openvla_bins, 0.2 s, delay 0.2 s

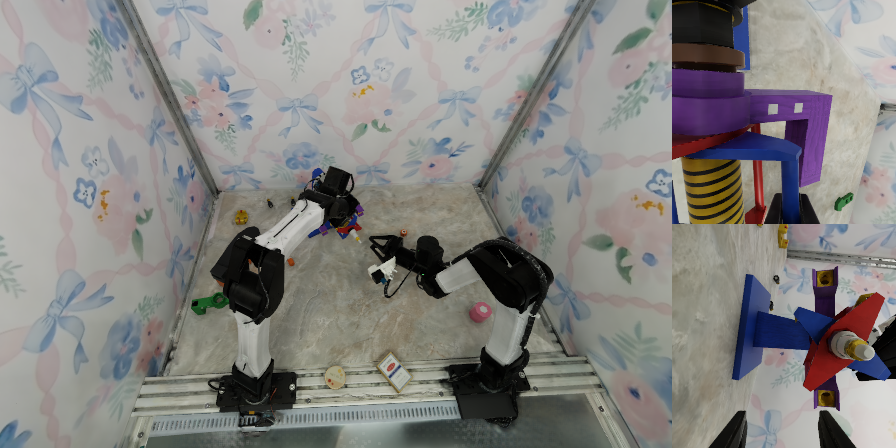R 123 63 903, -79 -36 49, -17 -63 -75, 42. L 46 -43 891, 39 3 92, 65 -72 -25, 8. Camera 859, 1 -62 -78

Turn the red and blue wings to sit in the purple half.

130 111 138 127 119 118 114 128 128 128 128 128 128 12
